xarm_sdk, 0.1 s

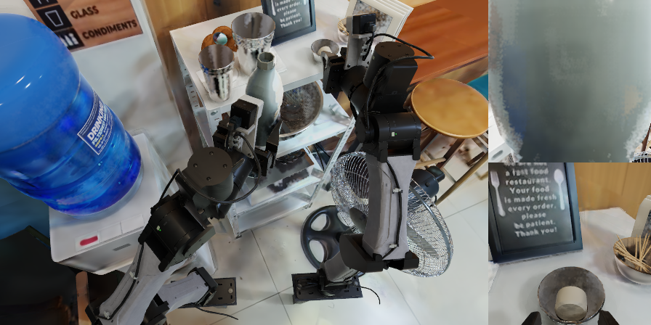R 409 -165 51, 97 15 -16, 15 -99 -1, 42. L 235 7 54, 87 -50 -2, -50 -87 0, 61. Camera -83 47 458, 50 0 -87, -5 -100 -2
right.set_servo_cartesian([408.6, -164.9, 50.8, -177.9, -80.6, 6.7])
right.set_gripper_position(387)
left.set_servo_cartesian([234.6, 7.0, 54.4, -178.6, -88.7, -31.3])
left.set_gripper_position(561)

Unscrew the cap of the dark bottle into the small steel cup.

right.set_servo_cartesian([366.1, -181.0, 61.9, -178.1, -82.2, 15.2])
right.set_gripper_position(391)
left.set_servo_cartesian([258.7, -13.1, 64.8, -237.8, -89.5, 31.8])
left.set_gripper_position(192)
